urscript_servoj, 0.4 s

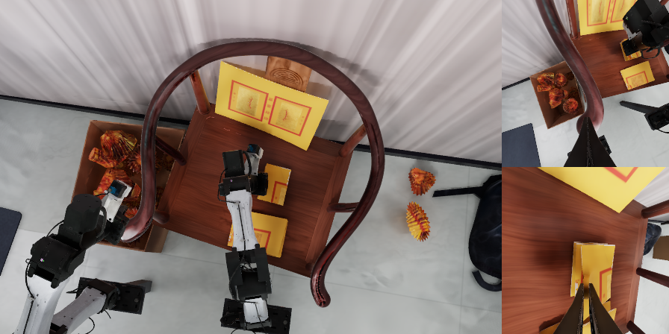R joints 17 113 81 -45 28 13, 417 -190 72, 31 -40 -86, -7 -91 40, 9. L joints -16 69 91 -80 5 6, 247 146 320, 50 -22 -84, -40 -92 0, 0. Camera 175 -186 1374, 21 3 -98, 14 -99 0
servoj([0.2900, 1.9786, 1.4131, -0.7922, 0.4944, 0.2293]) # right
rq_move(232) # right
servoj([-0.2747, 1.2049, 1.5959, -1.3891, 0.0799, 0.1062]) # left
rq_move(255) # left

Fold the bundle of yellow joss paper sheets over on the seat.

servoj([0.2748, 2.0100, 1.4034, -0.7671, 0.4689, 0.2392]) # right
rq_move(255) # right
